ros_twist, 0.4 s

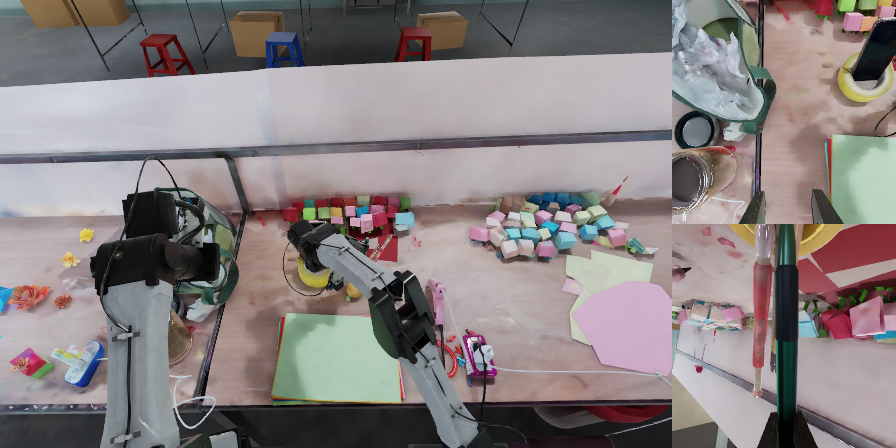R 473 -53 150, 56 -67 -48, 71 69 -13, 10. L 303 277 332, 58 2 -82, 0 -100 -2, 30. Camera -78 12 860, 67 1 -74, -1 -100 -2

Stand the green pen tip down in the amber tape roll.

right_twist: {linear: {x: -0.005, y: 0.007, z: -0.022}, angular: {x: -0.01, y: 0.04, z: 0.00}}
right_gripper: {position: 0.000}
left_twist: {linear: {x: 0.000, y: 0.000, z: 0.000}, angular: {x: 0.00, y: 0.00, z: 0.00}}
left_gripper: {position: 0.030}
